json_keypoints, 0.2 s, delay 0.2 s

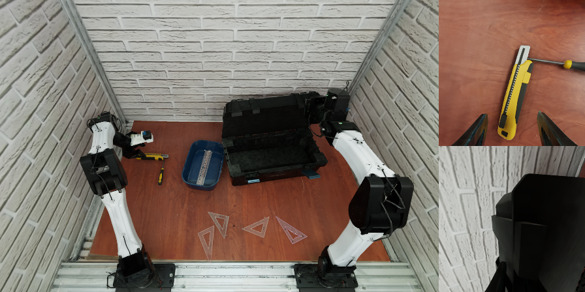R 551 -294 311, 94 8 -34, -33 -5 -94, 17. L 496 408 74, 24 -45 -86, -96 -22 -15, 57. Camera -118 53 878, 62 0 -78, 0 -100 0
{"right": {"points": [438.6, -303.8, 351.7, 557.3, -293.0, 328.6, 545.0, -295.0, 294.0]}, "left": {"points": [467.8, 462.5, 176.7, 458.8, 399.7, 67.8, 533.3, 416.7, 79.2]}}

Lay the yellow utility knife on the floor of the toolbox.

{"right": {"points": [438.5, -303.8, 351.4, 556.4, -293.2, 326.1, 546.0, -294.8, 296.5]}, "left": {"points": [467.0, 458.5, 153.8, 458.2, 396.7, 44.4, 531.7, 413.1, 55.8]}}
